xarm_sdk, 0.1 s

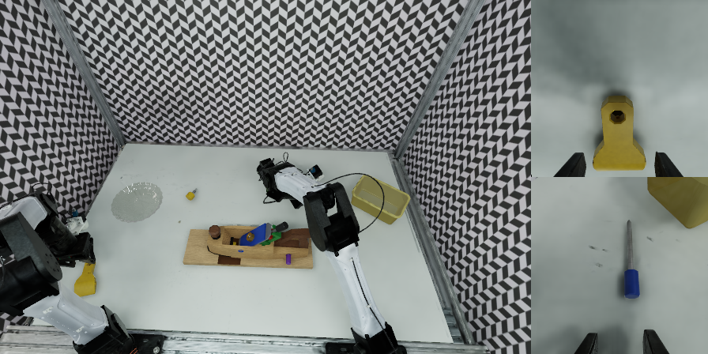R 486 -193 36, 40 -69 -60, -89 -45 -6, 33. L 199 475 54, -8 -3 -100, 24 -97 1, 50. Camera -110 -51 817, 65 2 -76, 4 -100 1
right.set_servo_cartesian([486.4, -192.6, 36.4, -173.9, -52.8, -67.8])
right.set_gripper_position(297)
left.set_servo_cartesian([198.9, 474.7, 54.3, 179.6, 5.1, 13.7])
left.set_gripper_position(451)

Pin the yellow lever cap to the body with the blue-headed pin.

right.set_servo_cartesian([483.8, -204.8, 34.1, -178.8, -55.8, -64.3])
right.set_gripper_position(303)
left.set_servo_cartesian([199.0, 474.6, 54.3, 179.7, 5.2, 13.7])
